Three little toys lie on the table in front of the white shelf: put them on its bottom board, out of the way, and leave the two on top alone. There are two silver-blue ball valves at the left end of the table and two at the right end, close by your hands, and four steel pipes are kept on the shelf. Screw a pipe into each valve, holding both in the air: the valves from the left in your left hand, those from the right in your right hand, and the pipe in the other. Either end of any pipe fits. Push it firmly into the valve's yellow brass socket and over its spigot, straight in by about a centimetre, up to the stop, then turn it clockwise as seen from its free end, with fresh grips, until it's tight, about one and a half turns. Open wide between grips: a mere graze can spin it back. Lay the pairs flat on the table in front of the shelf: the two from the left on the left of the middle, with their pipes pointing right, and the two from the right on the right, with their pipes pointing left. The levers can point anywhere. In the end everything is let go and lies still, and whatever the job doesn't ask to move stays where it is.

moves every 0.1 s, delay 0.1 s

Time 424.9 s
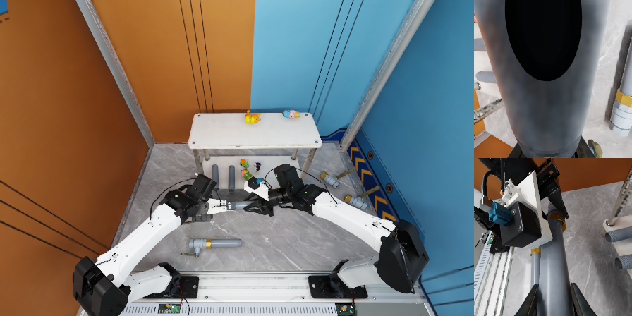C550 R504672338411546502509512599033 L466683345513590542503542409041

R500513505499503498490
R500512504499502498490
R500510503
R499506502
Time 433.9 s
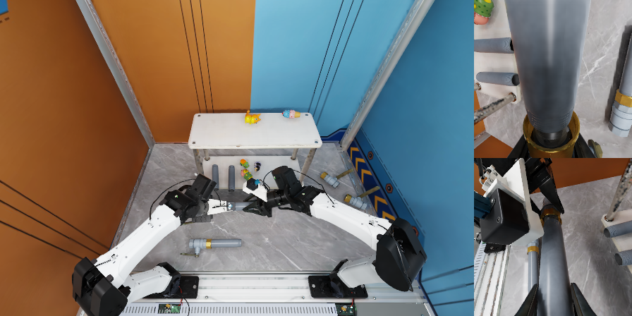C550 R504675339412547505512513598033 L466683345514589543503543410041

hold
R499498499
R497496499500499499490
R497497499
R497499499
R498504497
R496504498
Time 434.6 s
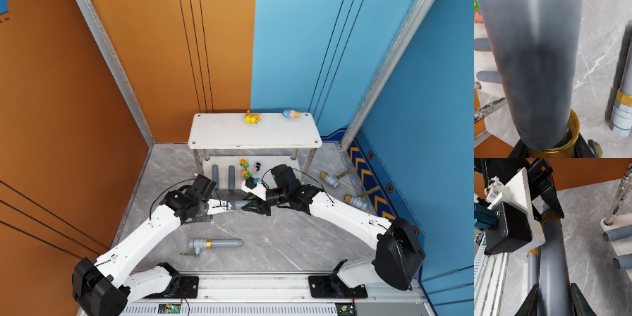C550 R503673339412547505511512599033 L466683345513589543503543410041

R496504498
R495504498 L502499501
R497503498 L503498501
R498503498 L503498502
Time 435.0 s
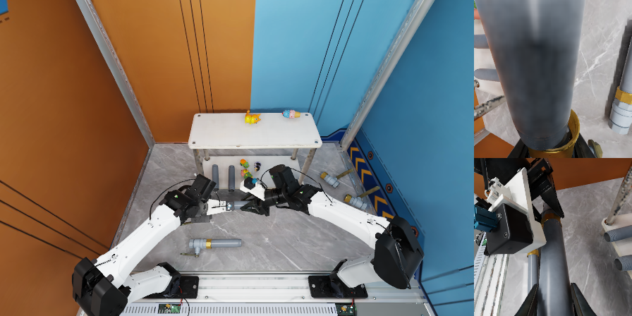C550 R502674339412548504512512599033 L465683345512590542503542409041

R498503498 L504498502
R498503499 L504498502
R494503498 L506497502
R490504498 L509496502501502497490
R491503498 L510496502501502496490
R492503498500499500490 L515494504502503494490
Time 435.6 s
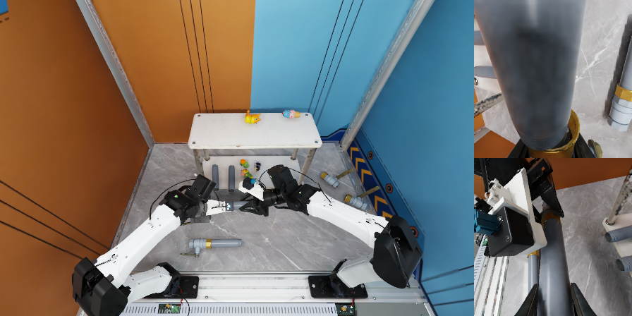C550 R500674339413548504512513598033 L463683344509590542503542409041

R494502498 L520492505503504491490
R494501499 L520492505503504491490
R494501499 L520492505503504491490
R494502499 L520492505503504491490
R495501498 L521491505503504491490
R496501499 L518493505502504492490
R497502499 L515494504502503493490
R497502500 L512495504502502495490
R498502500 L512495504502502495490
R498502500 L512495504502502495490
R498502500 L512495504502502495490
R498502500 L512495504502502495490
R498502500 L512495504502502495490
R498502500 L511496504502502495490
R498502500 L511495504502502495490
R498502500 L511495504502502495490
R498502500 L511495504502502495490
R498502500 L511496504502502495490
R498502500 L511496504502502495490
R498502500 L511496504502502495490
R498502500 L511496504502502495490
R498502500 L511496504502502495490
R505501499 L510496504501502496490
R512500499 L510496504501502496490
R524498498 L510496504501502496490
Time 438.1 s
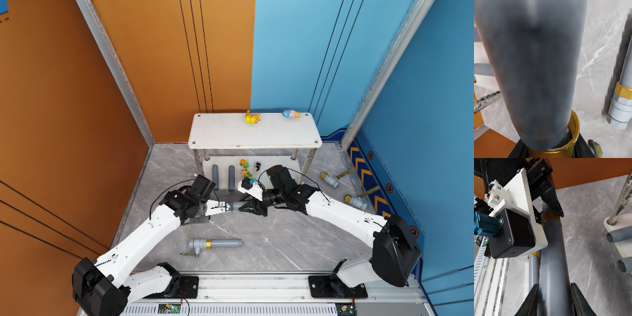C550 R500674339412548504511513598033 L463683345509590542503542409041

R536497496 L509497503501502496490
R532498493 L505498500
R530499490 L497501498
R527500488 L487503497498497506490
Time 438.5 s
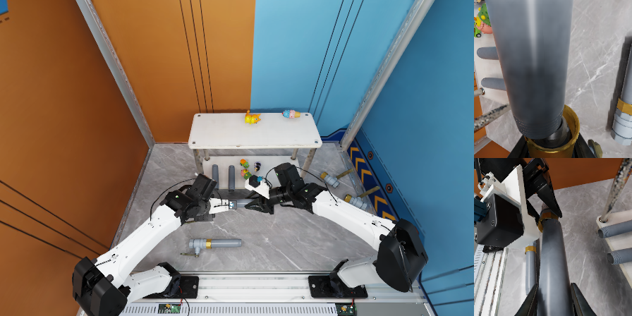C550 R507672342412548507513510599033 L470682346520588543503544410041

R523502486497498499490 L484504498498496507490
R518502486497498499490 L485505498498496507490
R512502486497498500490 L487505498499497506490
R511502487497498500490 L490504498499498505490
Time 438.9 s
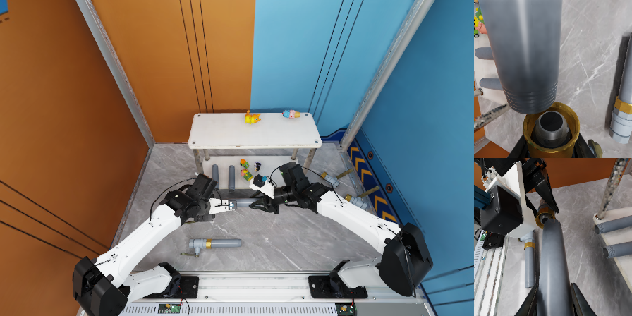C550 R510672341413548507513510599033 L468682345517589542503543410041

R511502488497498500490 L493502499500498503490
R510501488497498500490 L496502500
R508500490497498500490 L498501500
R505501494
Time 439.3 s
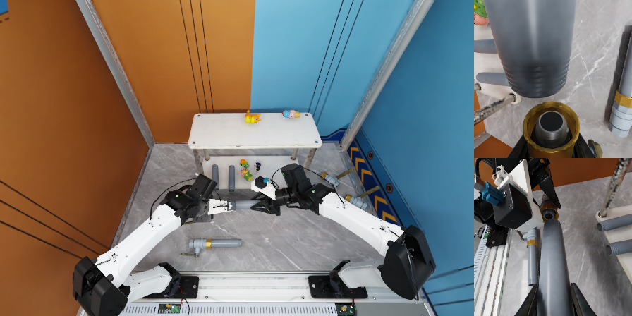C550 R512672339413548505512511599033 L467682345514589543503543410041

R503502497
R502503498
R497502500
R492501501
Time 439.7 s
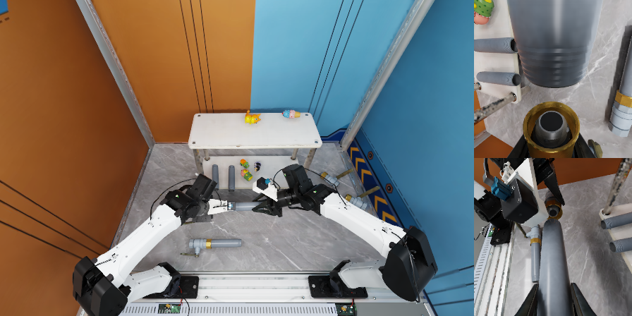C550 R513673338413549503511513598033 L466682345514589543503543410041

R488501502
R485501503
R483502504
R484503507
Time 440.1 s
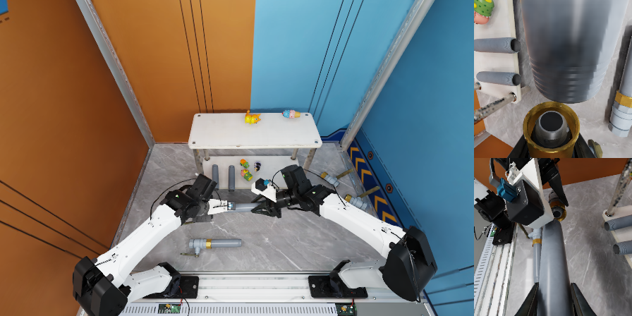C550 R510673336412548501509513599033 L466682345514589543503543410041

R485504510501503500490
R486503512501504499490
R486502512502504499490
R486502512502504499490
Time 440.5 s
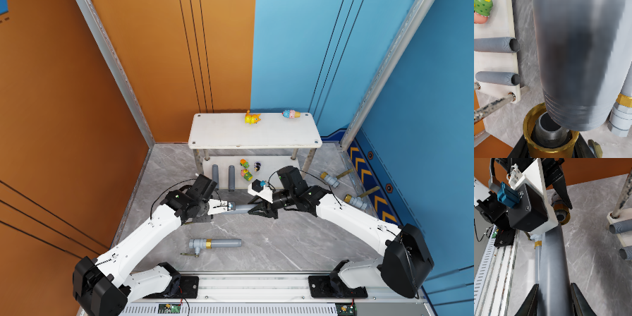C550 R508674336412548500508515599033 L466683345513590542503542409041

R486500512502504500490
R485499513503504500490
R487498513503504500490
R489498513503504500490
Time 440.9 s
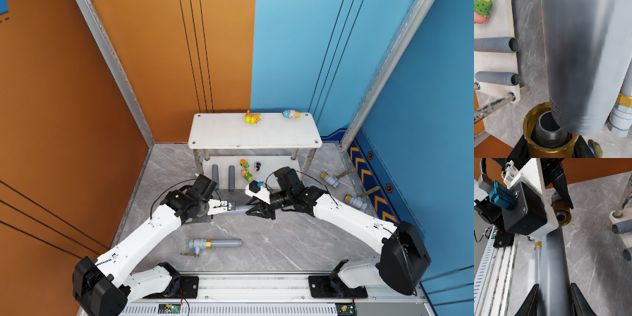C550 R506675335413549500508515599033 L466683345513590542503542410041

R491496513503504500490
R492496513503504500490
R492496512503503500490
R492496512503503500490
